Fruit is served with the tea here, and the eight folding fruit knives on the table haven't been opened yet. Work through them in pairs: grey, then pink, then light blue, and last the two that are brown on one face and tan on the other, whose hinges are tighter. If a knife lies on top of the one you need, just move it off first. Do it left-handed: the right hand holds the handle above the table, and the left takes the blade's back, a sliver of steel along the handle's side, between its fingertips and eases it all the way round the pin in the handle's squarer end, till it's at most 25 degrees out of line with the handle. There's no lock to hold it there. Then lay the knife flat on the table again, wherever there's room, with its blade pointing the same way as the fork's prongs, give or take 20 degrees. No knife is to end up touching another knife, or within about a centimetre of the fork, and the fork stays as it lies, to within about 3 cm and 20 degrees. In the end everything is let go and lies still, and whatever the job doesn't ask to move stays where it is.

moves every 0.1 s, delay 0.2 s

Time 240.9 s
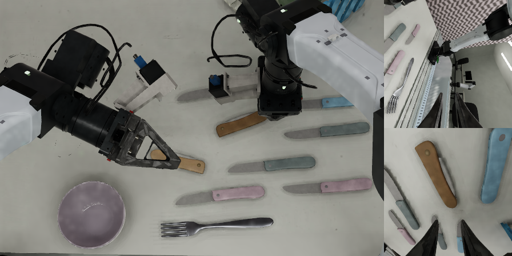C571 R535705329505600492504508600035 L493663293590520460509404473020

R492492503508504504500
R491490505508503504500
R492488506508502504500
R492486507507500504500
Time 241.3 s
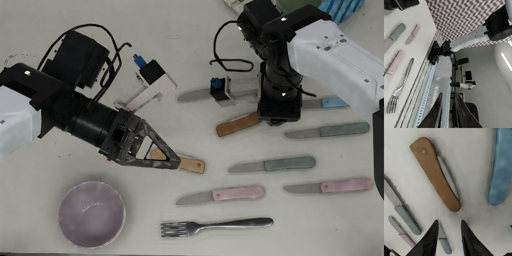C571 R535707327505600492509508599035 L493663293590520460509404473020

R492485508507500504500
R492485507507499504500
R493485507507499503500
R493485507507499503500
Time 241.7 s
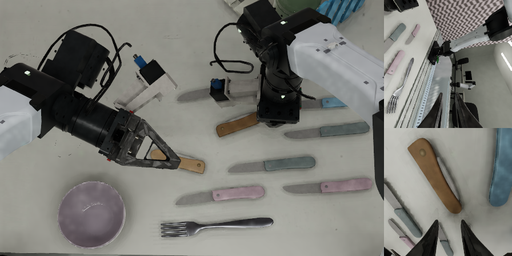C571 R535707327504600492510507599035 L493663293590520460509404473020

R493485506506499503500
R493485506506499503500
R493485506506499503500
R493485506507499503500
R493485506506499503500
R494487506506499503500
R495490505505499502500
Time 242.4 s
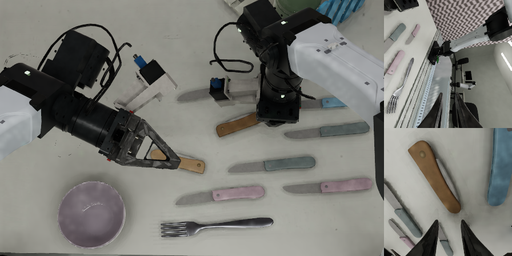C571 R535706328503600494510506599035 L493663293590520460509404473020

R495491505504499502500
R496491505504499502500
R496491505504499502500
R496491505504499502500
R496491505504499502500
R496491505504499502500
R496492505504499502500
R496493504503499502500
R497496503
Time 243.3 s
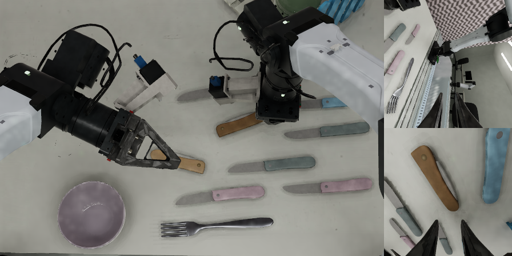C571 R534704328502600496510504599035 L493663293590520460509404473020

R498499502
R498499502
R498499502
R498499502
R498499502
R498499501
R498499501
R499499501
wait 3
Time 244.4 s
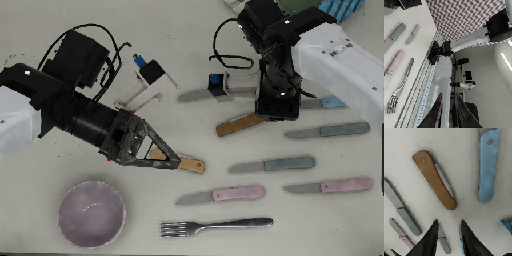C571 R533704329501600498509502600035 L493663293590520460509404473020

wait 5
R499505501
R498510501501500499500
R499513501
R500516499
R503519497
R505521496497501497500
R505520495497501497500
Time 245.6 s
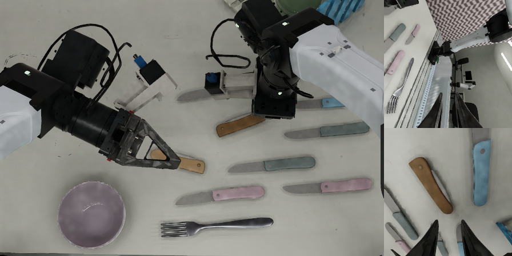C571 R532704331499600501508499600035 L493663293590520460509404473020

R505521495497501497500
R506524494496501497500
R506522494496501496500
R506520494496501496500
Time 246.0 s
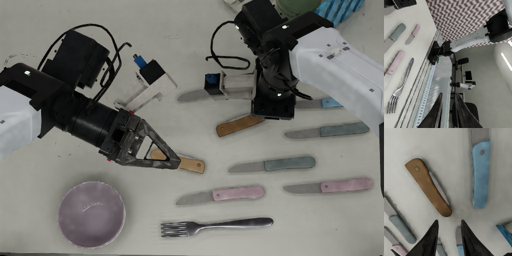C571 R532706331499600502508498600035 L493663293590520460509404473020

R506519493496501496500
R506518493495501496500
R507518492495501496500
R507517493495501496500
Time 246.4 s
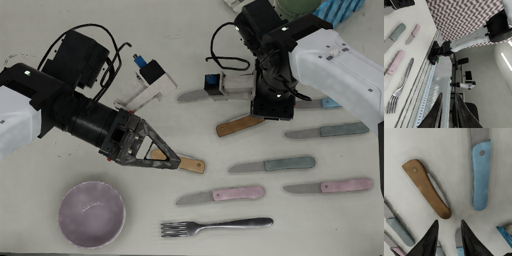C571 R532706331499600503508497600035 L493663293590520460509404473020

R506517493495501496500
R506517493495501496500
R507517493495501496500
R507517493495501496500
R506517493495501496500
R506517493495501496500
R507518493495501496500
R507517493495501496500
R507517493495501496500
R507512493495501496500
R506507493495501496500
R507503493495501496500
R506499494496501496500
R506494495496501497500
R506489495497501497500
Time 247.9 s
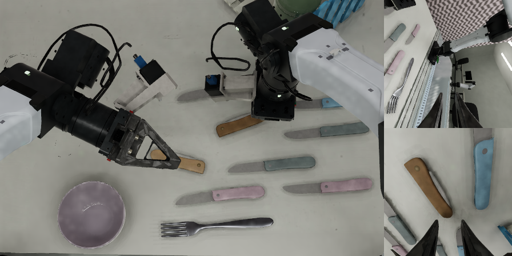C571 R532705331499600501508499600035 L493663293590520460509404473020

R506492495497501497500
R506496495497501497500
R506502495497501497500
R505506496498501497500
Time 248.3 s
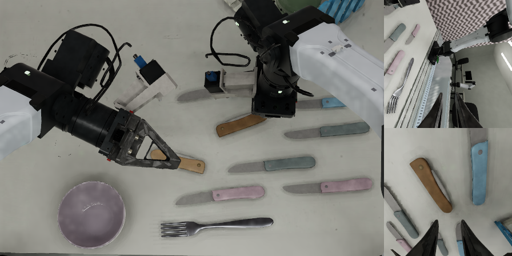C571 R532703331500600500508500600035 L493663293590520460509404473020

R505509497
R505509497
R505508497
R505508496498501498500
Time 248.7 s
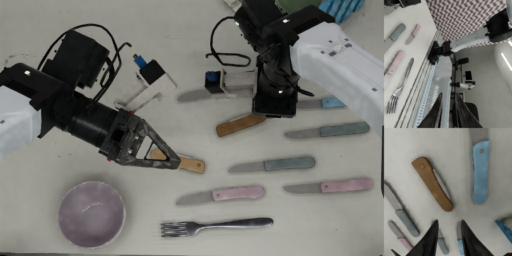C571 R532703330500600500508500600035 L493663293590520460509404473020

R505508496498501497500
R505508496498501497500
R506509496498501497500
R506508496498501497500
R505508496498501497500
R506509495498501497500
R506509495498501497500
R506508495498501497500
R506508496498501497500
R506508496498501497500
R505508496498501497500
R506508496498501497500
R505512496498501497500
R505516496498501497500
R506517495498501497500
R506519495497501497500
R505519495497501497500
